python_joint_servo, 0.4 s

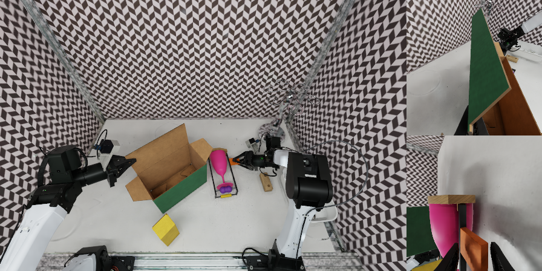R joints -8 119 69 -21 -61 6, 415 -211 43, 27 84 -46, 10 -51 -86, 39. L joints 5 56 48 -23 55 25, 283 195 268, 56 -77 -30, -80 -60 5, 4. Camera -42 -53 797, 64 0 -77, 0 -100 -1
right.servo_j([-0.137, 2.073, 1.196, -0.364, -1.062, 0.107])
right.gripper.move(0.039)
left.servo_j([0.094, 0.982, 0.843, -0.408, 0.963, 0.429])
left.gripper.move(0.004)

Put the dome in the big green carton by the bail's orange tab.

right.servo_j([-0.139, 2.075, 1.200, -0.375, -1.067, 0.103])
right.gripper.move(0.040)
left.servo_j([0.094, 0.976, 0.847, -0.392, 0.964, 0.425])
left.gripper.move(0.000)
